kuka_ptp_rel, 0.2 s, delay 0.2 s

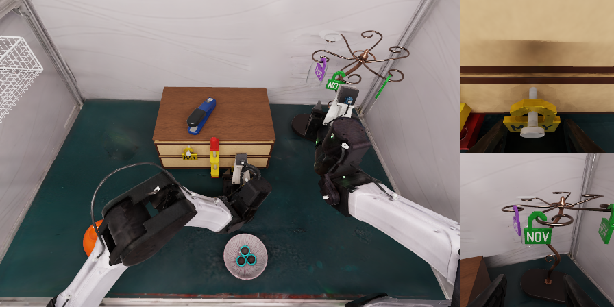R joints 17 82 46 36 32 0, 439 -271 280, 96 -29 0, -29 -96 0, 57. L joints -54 135 75 27 -50 -27, 414 -54 22, 93 1 -36, 2 -100 0, 58. Camera -20 -4 688, 61 -3 -79, 0 -100 3

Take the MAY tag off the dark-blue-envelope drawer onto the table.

R: GRIP(58.5)
L: GRIP(44.1)
